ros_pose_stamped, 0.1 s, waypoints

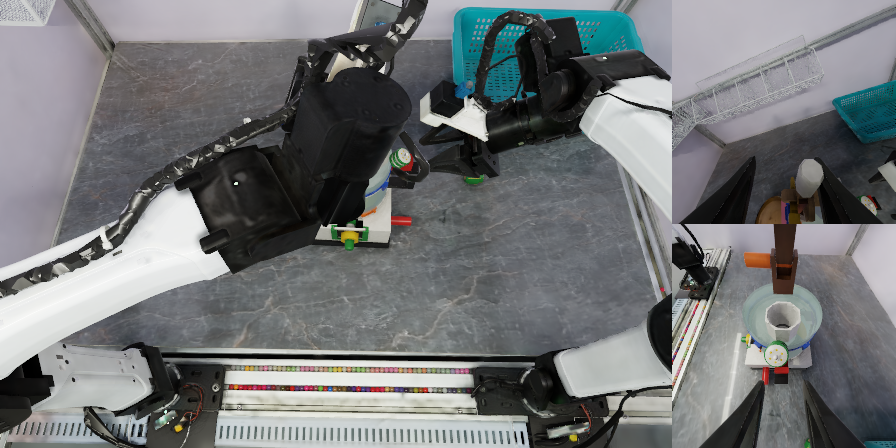R 324 -120 195, 6 79 -62, 100 -5 4, 39. L 330 6 358, 98 -4 -20, -11 -93 -34, 60. Camera 5 -2 693, 38 3 -92, 1 -100 -3
right_pose: {position: {x: 0.3239, y: -0.1202, z: 0.1947}, orientation: {x: -0.644, y: -0.627, z: -0.329, w: 0.290}}
right_gripper: {position: 0.0387}
left_pose: {position: {x: 0.3304, y: 0.0057, z: 0.3582}, orientation: {x: -0.761, y: 0.152, z: -0.623, w: 0.098}}
left_gripper: {position: 0.0601}

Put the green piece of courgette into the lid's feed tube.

right_pose: {position: {x: 0.3180, y: -0.1125, z: 0.2096}, orientation: {x: -0.624, y: -0.623, z: -0.358, w: 0.307}}
right_gripper: {position: 0.0377}
left_pose: {position: {x: 0.3294, y: 0.0061, z: 0.3574}, orientation: {x: -0.760, y: 0.156, z: -0.623, w: 0.101}}
